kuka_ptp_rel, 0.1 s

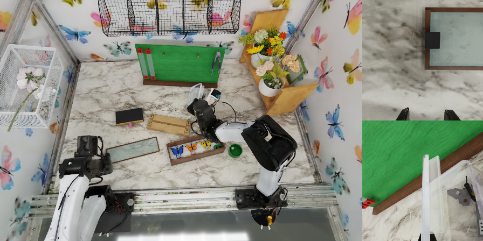R joints 35 109 50 33 26 59, 425 -63 87, 90 16 -40, -17 -72 -67, 4. L joints 3 42 30 -63 -2 -10, 132 324 66, 25 6 -97, 24 -97 0, 33. Camera -91 16 901, 45 -1 -89, -3 -100 0

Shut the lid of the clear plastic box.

R: PTP_REL {A1 -0.34, A2 0.19, A3 -0.67, A4 1.42, A5 -0.72, A6 0.84}
R: GRIP(1.0)
L: GRIP(34.0)
